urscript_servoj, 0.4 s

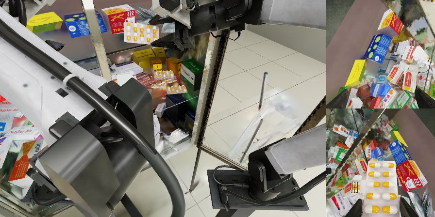R joints 25 71 60 -19 -48 -66, 258 33 308, 20 93 -32, 75 6 66, 50. L joints 62 39 64 -72 62 92, 184 261 346, 93 -13 -34, -34 -62 -71, 92. Camera -186 2 482, 72 2 -70, 2 -100 0
servoj([0.4434, 1.2338, 1.0540, -0.3292, -0.8367, -1.1526]) # right
rq_move(116) # right
servoj([1.0784, 0.6726, 1.1182, -1.2653, 1.0866, 1.6089]) # left
rq_move(0) # left

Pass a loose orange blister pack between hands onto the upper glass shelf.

servoj([0.4902, 1.5136, 1.3415, -0.2909, -0.9503, -1.3157]) # right
rq_move(127) # right
servoj([0.9322, 0.6057, 1.0553, -1.0416, 1.0070, 1.5379]) # left
